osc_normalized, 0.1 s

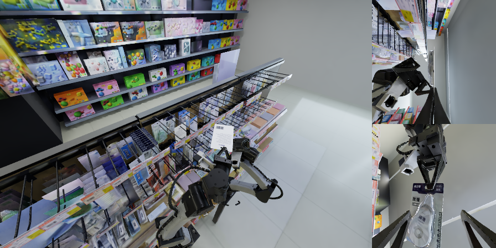R 41 -106 615, 0 74 67, -83 -38 42, 92. L 33 -37 637, 50 -86 11, 0 12 99, 2. Camera -133 322 1082, 58 -51 -64, -66 -75 0

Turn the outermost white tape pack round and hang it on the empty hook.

[-0.002, -0.001, 0.000, -0.006, 0.002, -0.001, -1.00, 0.000, 0.000, 0.000, 0.000, 0.000, 0.000, 1.00]
